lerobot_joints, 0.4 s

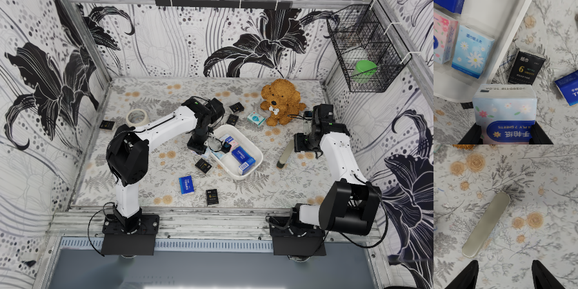R joints -8 73 56 -52 0 -8, 276 -343 137, 35 -5 -94, -1 -100 5, 57. L joints -43 110 92 -70 0 68, 271 52 118, 5 -2 -100, -93 37 -5, 44. Camera -191 -4 940, 50 0 -86, 1 -100 1
{"right_j1.pos": -7.7, "right_j2.pos": 73.1, "right_j3.pos": 55.9, "right_j4.pos": -52.3, "right_j5.pos": 0.0, "right_j6.pos": -7.7, "right_grip.pos": 63, "left_j1.pos": -43.0, "left_j2.pos": 109.7, "left_j3.pos": 92.5, "left_j4.pos": -70.2, "left_j5.pos": 0.4, "left_j6.pos": 68.4, "left_grip.pos": 48}

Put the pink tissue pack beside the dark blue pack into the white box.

{"right_j1.pos": -7.7, "right_j2.pos": 73.1, "right_j3.pos": 55.9, "right_j4.pos": -52.3, "right_j5.pos": 0.0, "right_j6.pos": -7.7, "right_grip.pos": 63, "left_j1.pos": -53.3, "left_j2.pos": 132.6, "left_j3.pos": 129.6, "left_j4.pos": -87.5, "left_j5.pos": 1.1, "left_j6.pos": 83.3, "left_grip.pos": 37}
